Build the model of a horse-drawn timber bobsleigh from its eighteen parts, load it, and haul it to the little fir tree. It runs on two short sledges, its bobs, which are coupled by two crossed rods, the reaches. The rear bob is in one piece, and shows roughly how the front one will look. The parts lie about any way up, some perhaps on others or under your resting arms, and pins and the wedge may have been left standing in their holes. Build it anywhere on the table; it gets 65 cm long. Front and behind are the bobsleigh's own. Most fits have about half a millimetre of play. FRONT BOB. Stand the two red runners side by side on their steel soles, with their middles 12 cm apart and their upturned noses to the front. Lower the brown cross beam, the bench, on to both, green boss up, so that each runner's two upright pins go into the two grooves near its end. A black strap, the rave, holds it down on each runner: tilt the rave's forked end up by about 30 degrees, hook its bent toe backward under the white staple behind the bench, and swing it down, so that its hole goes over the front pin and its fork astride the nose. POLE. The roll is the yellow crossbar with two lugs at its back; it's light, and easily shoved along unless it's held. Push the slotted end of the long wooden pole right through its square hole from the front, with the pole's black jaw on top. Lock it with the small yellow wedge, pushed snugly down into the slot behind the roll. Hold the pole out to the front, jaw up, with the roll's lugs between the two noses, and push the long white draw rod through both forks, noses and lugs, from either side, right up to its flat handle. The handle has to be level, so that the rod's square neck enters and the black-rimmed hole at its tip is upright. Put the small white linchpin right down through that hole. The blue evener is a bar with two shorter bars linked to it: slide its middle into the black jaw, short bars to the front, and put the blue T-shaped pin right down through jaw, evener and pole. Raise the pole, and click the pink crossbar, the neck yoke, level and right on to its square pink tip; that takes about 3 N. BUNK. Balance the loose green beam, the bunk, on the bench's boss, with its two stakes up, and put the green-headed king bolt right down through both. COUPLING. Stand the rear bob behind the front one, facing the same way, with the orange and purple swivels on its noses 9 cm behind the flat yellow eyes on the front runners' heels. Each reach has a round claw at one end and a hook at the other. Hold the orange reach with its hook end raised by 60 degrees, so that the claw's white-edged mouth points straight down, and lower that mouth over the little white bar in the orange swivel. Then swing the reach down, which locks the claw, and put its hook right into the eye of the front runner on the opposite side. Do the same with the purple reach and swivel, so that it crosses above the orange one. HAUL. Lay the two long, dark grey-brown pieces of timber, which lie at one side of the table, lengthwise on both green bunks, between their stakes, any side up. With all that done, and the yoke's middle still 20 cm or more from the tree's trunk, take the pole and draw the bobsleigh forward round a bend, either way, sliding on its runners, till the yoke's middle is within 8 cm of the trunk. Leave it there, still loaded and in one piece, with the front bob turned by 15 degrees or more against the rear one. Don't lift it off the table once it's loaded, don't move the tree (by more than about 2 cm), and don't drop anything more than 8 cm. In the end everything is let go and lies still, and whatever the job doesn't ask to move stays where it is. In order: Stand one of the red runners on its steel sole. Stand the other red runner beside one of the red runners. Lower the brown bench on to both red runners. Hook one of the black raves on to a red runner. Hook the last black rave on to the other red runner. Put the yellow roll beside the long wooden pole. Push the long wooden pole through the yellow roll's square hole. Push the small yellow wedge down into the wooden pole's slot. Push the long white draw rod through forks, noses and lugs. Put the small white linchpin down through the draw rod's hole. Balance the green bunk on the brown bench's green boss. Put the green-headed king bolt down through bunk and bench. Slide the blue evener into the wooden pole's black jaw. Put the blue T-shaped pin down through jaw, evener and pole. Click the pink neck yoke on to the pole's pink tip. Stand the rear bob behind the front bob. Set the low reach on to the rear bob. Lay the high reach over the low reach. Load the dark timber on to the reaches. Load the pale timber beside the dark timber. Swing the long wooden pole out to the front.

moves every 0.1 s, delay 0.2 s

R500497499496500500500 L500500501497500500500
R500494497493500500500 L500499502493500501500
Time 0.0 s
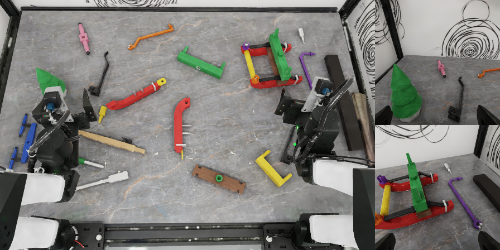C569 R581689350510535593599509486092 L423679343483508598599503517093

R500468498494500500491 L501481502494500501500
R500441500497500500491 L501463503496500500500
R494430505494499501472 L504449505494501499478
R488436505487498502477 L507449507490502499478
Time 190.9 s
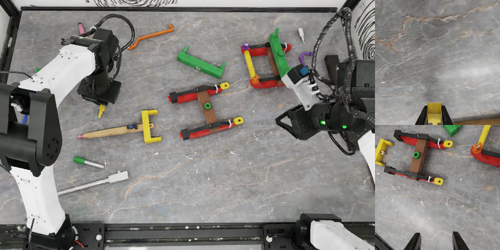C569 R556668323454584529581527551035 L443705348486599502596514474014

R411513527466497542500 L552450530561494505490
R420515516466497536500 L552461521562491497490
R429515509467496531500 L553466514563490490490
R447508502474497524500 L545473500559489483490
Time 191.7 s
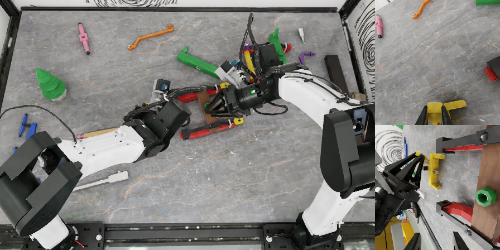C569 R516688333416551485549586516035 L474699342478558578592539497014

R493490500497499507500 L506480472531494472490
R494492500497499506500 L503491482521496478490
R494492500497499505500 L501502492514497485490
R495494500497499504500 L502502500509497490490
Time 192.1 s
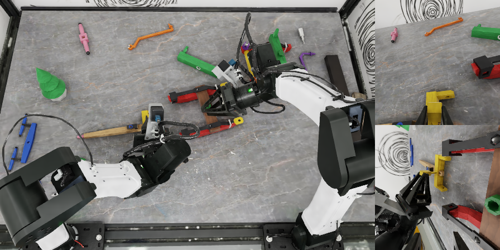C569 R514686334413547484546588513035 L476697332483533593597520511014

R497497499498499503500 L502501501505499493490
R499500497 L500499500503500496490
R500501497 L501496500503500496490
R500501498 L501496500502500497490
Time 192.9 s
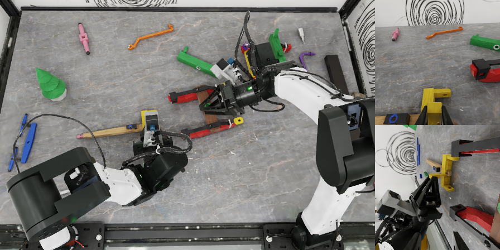C569 R513684334411543482541590512035 L476698331483527595598509515014

hold
hold
hold
hold
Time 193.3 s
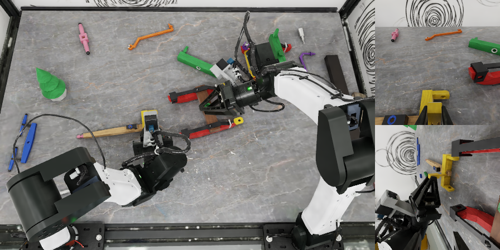C569 R513684334411543482541590512035 L476698331484526595599507515014

hold
L499500501500499501490
L497500502
L496500502501498501490
L496501502
L496501501
L496501501
L496500501
L496500501
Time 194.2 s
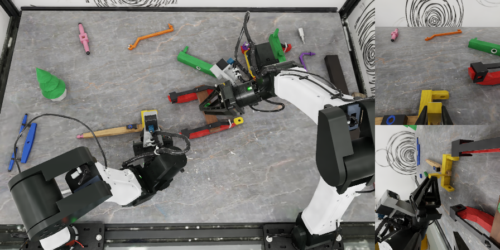C569 R513684334411543482541590512035 L477698332484525595599506515014

L496500501
L496500501
L497500501
L498500501
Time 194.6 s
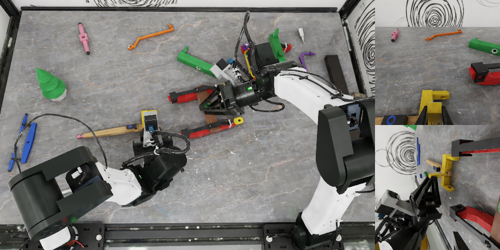C569 R513684334411543482541590512035 L476698332483525595599506516014

hold
hold
hold
L500501500
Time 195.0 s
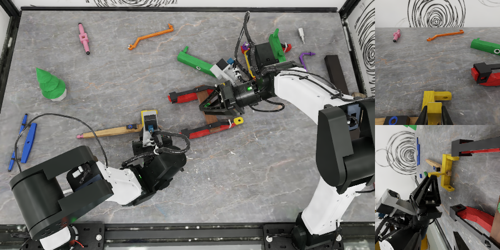C569 R513685334411543482541590512035 L476698332482525595598507516014

L500502500
L500504500
L500504500
L500505500
L500505500
L500506499
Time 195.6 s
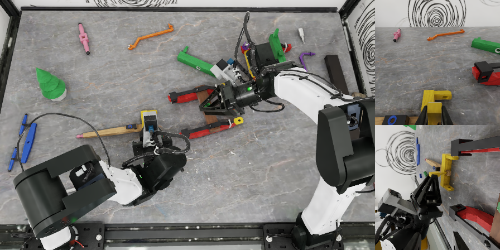C569 R513685334411543482541590511035 L476699332482524595598507517014

L500506499
L500506499
L500506500
L501506500
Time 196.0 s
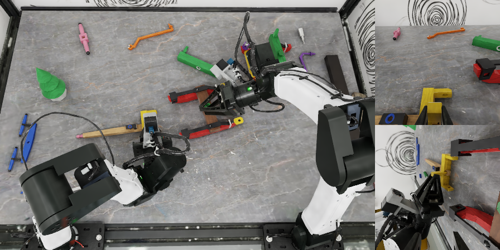C569 R513685334411543482541590512035 L475701332482524595598508517014

L500507500500500500490
L501505499
L501503499
L501503499
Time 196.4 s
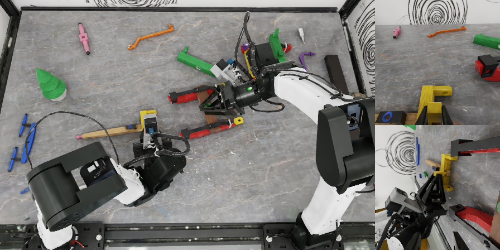C569 R513685334411543482541590512035 L475702332481524595598508518014

L501503499
L501503499
L501503499
L501503499
L501503499
L501503499
L501503499
L501503499
L501502499
L501503499
L501502499
L501502500
L500502500
L500502500
L501502499
L501502499
L501502500
L500502500
L500502500
L500502499
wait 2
L499502500499500501514
L499502500499500501512
L499501500499500501510
L500494501503499498500
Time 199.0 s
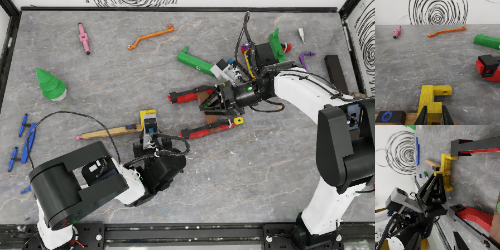C569 R513685334411543482541590512035 L475704332481525595598509517021

L500491502504498497500
L500491502504498497500
L500492502504498497500
L500492502503498497500
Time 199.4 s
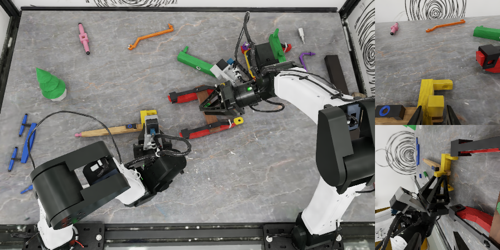C569 R513685334411543482541590512035 L475705331482527595598511515026

L499493490502498499500
L499493479501497500500
L502491470498500504500
L504490467496502508500
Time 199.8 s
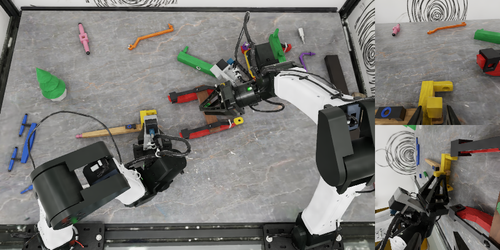C569 R513685334411543482541590512035 L475704330481525595598510517026

L492484483489503516500
L481479500483503524500
L472484511477504528500
L470495512472507532500
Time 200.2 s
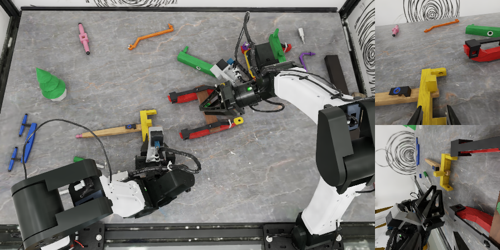C569 R513685334411543482541590512035 L477700322483528594598517512026

L469510504467512535500
L468517498463516535500
L466514493461518532500
L465510490459520529500
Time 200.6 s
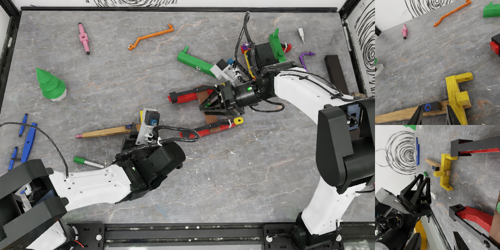C569 R513685334411543482541590512035 L467696327476544587590543503026

L463507481456523526505
L462507473453526524505
L460504460449530519500
L460502451447532514500
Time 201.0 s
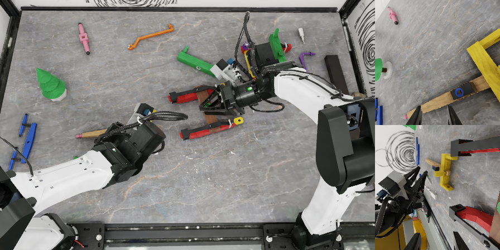C569 R513685334411543482541590512035 L454698326472566570574561472029

L463496438446535506500
L468491427445537499500
L477485423451537490500
L486480422457536483500
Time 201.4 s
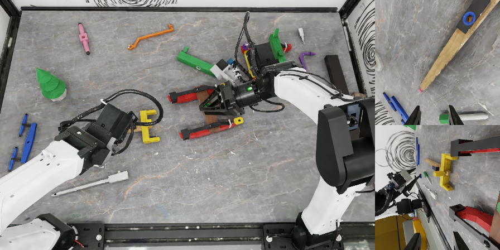C569 R513685334411543482541590512035 L440698316476589540555546431030

L496494431467529480500
L503508441475524481500
L508522455481517486500
L509528465485512490500
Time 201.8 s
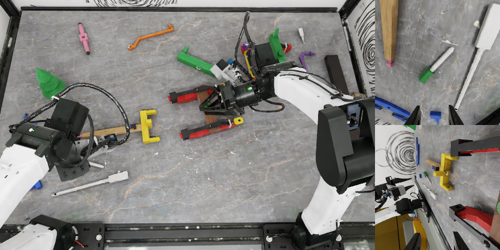C569 R513685334411543482541590512035 L432694299493599511538513408030

L509517479491507493500
L508508489495504494500
L508501494497502495500
L507500493497501495500
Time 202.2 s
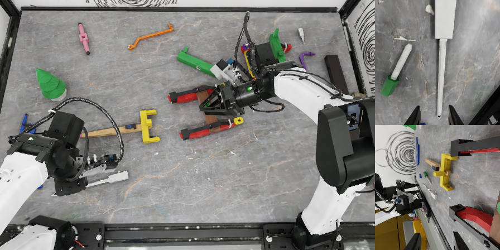C569 R513685334412543482541590512035 L432701290500600499528499404030

L506500492496501495500
L506500491496501496500
L504500492496500497500
L502500492496500498500
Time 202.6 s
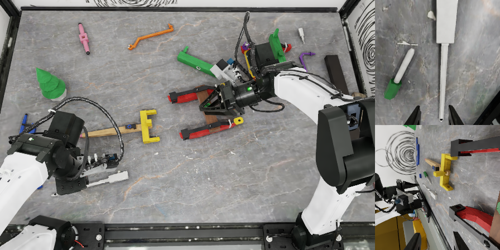C569 R513685334412543482541590512035 L433701291502600500527500404030

L501500493497500499500
L500500495
L499500498
hold
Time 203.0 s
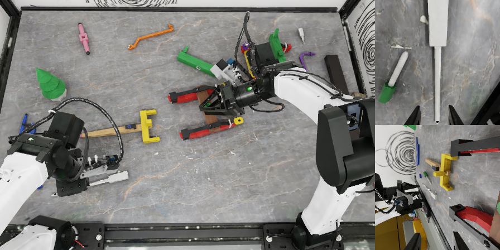C569 R513685334412543482541590512035 L434701290504600497526496404030

hold
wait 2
L500509503503500500500
L501517504506500501500
L501525504505500501500
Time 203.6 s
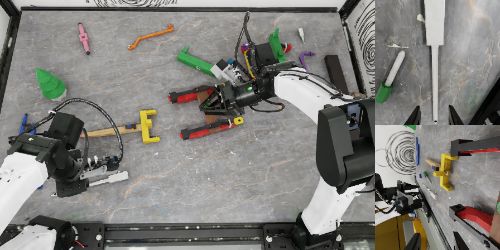C569 R513685334412543482541590512035 L434701289504600496526495404030

L501525507506500501500
L501521509505499501500
L501518508504499501500
L501511509504499501500
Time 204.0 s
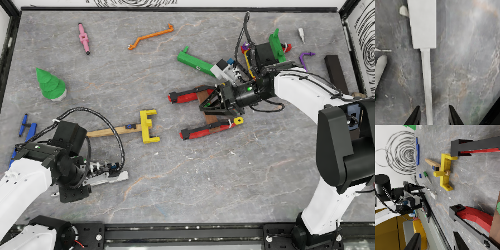C569 R513685334412543482541590512035 L434709286504600496526495404030

L501505509505499501500
L501502509504499501492
L500501507504499501492
L500501506503499502500
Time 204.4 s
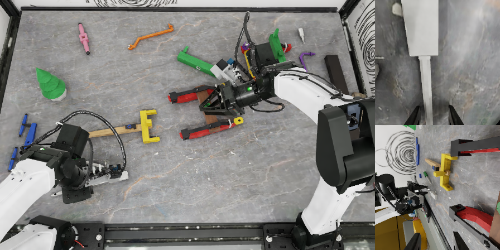C569 R513685334412543482541590512035 L434712287504600497526496403029

L499501505503499502500
L499500505
L499500503
L499500502501499500495
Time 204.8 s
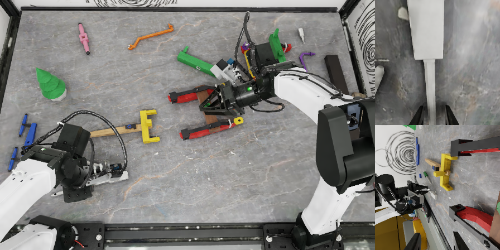C569 R513685334412543482541590512035 L434712288504600499526498403023

L500500501500500500495
hold
hold
hold
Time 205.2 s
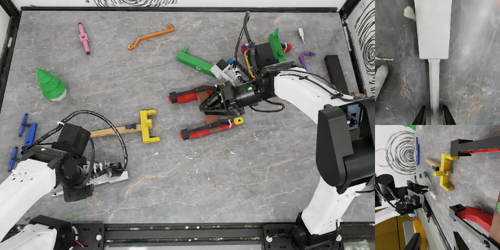C569 R513685334412543482541590512035 L434712288503600500526499404019

hold
L500500500500500500482
L500500500500500500482
L500500500500500500494
L500500500500500500494
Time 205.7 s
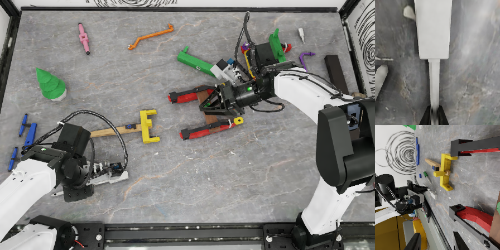C569 R513685334412543482541590512035 L434712288503600500526499404008

L500500500500500500494
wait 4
R498491498488503497500 L501488502501499499493
R495481496476507495500 L503475504502498499493
R488460496464511492500 L518462525512496493493
R482442497456514490500 L532453546523494487494
R480428491449516487500 L547449555529494480494
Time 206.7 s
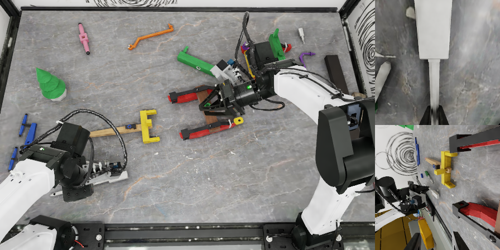C569 R512682333412543480544590500035 L435709290503600502527501404008

R482421484445518485500 L556446557531494474494
R486420474443519484500 L563437556532495469494
R489420467443519483500 L567427555532496466494
R490426466452517485500 L567417547531498464493
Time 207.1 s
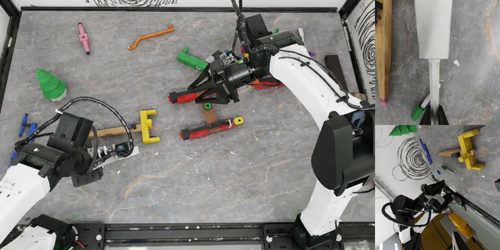C569 R505662334413542474550577460035 L446697303517595526532520407008

R491430467461515488500 L566410540530500462493
R491455470473510492500 L558412529527502465493
R489476473482506495500 L552415522524503467493
R493488481489504497500 L541426515520503473493
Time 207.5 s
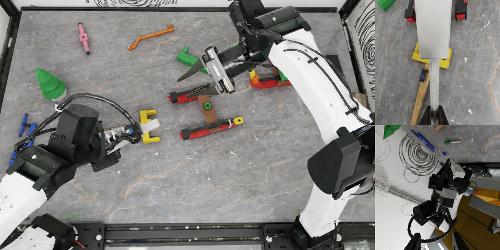C569 R499642327415542469549546426035 L463680313541577548540532414008

R497492489494503498500 L532434512517503477493
R500490497 L522447510513502482493
R502488498 L516456509511502486493
R502488497 L513462508510502489493
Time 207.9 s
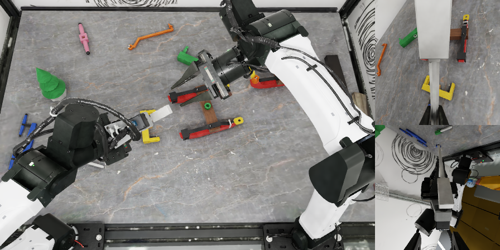C569 R497641322416542466549533419035 L472667315555562556545534417008

R502488497 L511465507510502490494
R502489497 L510465507510502491493
R502492498 L510465507510502491493
R501496499 L509469507510501492493
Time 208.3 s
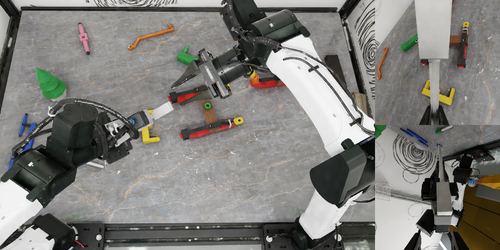C569 R497639322415541467548533419035 L474666316557560556546533418008

L507478505507501494493
L504489503504500497493
L501497502
hold
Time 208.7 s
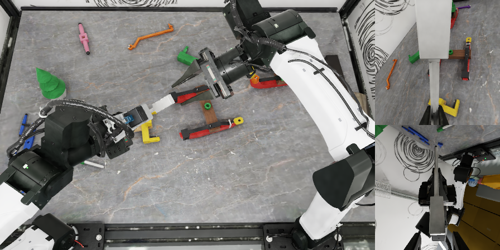C569 R497637321415541468547534419035 L476658317562551560547537420008

hold
hold
hold
L499502500
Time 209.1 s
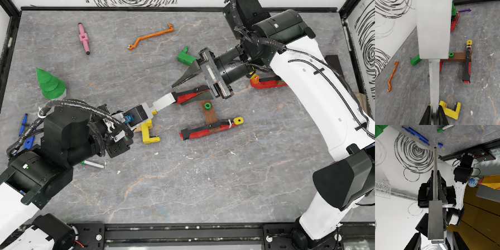C569 R497638321415542468547534419035 L476657318563549560548537420008

L499502500
L499502500
L499502500
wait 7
R491503500501499501500
R482505499503498501500
R477508495
R476513492
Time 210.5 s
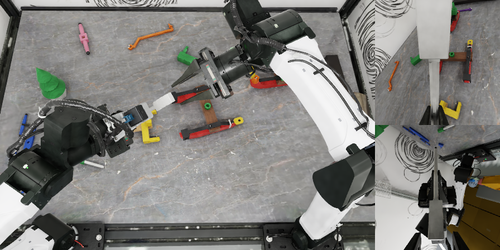C569 R497637321415541468548536420035 L476657318562549561548537421008

R481514493498500499500
R486508494
R492500496
R496498497
